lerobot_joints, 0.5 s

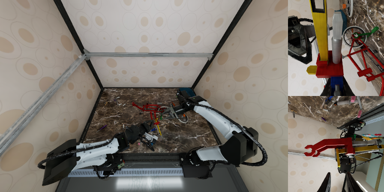R joints 19 85 71 -64 -64 89, 220 -72 254, -20 89 -41, -92 -32 -24, 27. L joints -63 67 22 35 -15 107, 204 -2 206, 66 -73 -17, 14 34 -93, 13. Camera -55 63 793, 65 -1 -76, -1 -100 1
{"right_j1.pos": 18.8, "right_j2.pos": 84.9, "right_j3.pos": 71.2, "right_j4.pos": -63.6, "right_j5.pos": -64.4, "right_j6.pos": 88.5, "right_grip.pos": 30, "left_j1.pos": -63.4, "left_j2.pos": 66.5, "left_j3.pos": 22.1, "left_j4.pos": 34.5, "left_j5.pos": -14.7, "left_j6.pos": 107.3, "left_grip.pos": 14}

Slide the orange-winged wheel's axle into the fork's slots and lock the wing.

{"right_j1.pos": 16.2, "right_j2.pos": 86.5, "right_j3.pos": 72.3, "right_j4.pos": -63.8, "right_j5.pos": -60.2, "right_j6.pos": 80.7, "right_grip.pos": 31, "left_j1.pos": -63.4, "left_j2.pos": 66.5, "left_j3.pos": 22.1, "left_j4.pos": 34.5, "left_j5.pos": -14.7, "left_j6.pos": 107.2, "left_grip.pos": 0}
